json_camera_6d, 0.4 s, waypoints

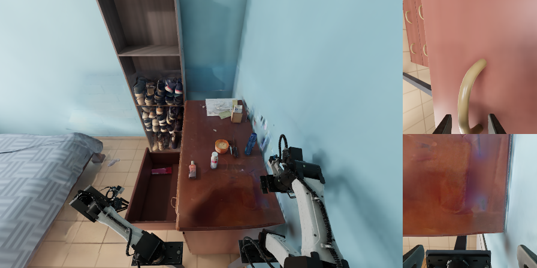R 308 232 665, 0 50 87, 100 -1 1, 92. L -440 435 926, 78 27 56, 60 -56 -57, 36. Camera 839, 0 -70 -72
{"right": {"position": [0.308, 0.232, 0.665], "rotation": [-0.017, -0.868, 0.496, 1.000, -0.015, 0.009], "gripper": 0.092}, "left": {"position": [-0.440, 0.435, 0.926], "rotation": [-0.164, -0.780, 0.604, 0.600, -0.565, -0.566], "gripper": 0.036}}

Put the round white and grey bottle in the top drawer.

{"right": {"position": [0.308, 0.232, 0.665], "rotation": [-0.019, -0.868, 0.496, 1.000, -0.016, 0.011], "gripper": 0.092}, "left": {"position": [-0.460, 0.398, 0.879], "rotation": [-0.133, -0.807, 0.576, 0.694, -0.491, -0.527], "gripper": 0.040}}
